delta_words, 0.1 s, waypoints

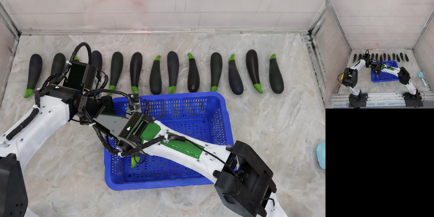R -80 801 300, -2 91 41, -100 0 -6, 38. L -159 785 355, 35 91 23, -93 37 -6, 13. Camera 883, 0 90 43, 100 0 0

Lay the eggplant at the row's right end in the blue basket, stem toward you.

R left 12 down 47 near 1 tipaway 0 close 6 L right 0 tipaway 0 close 6
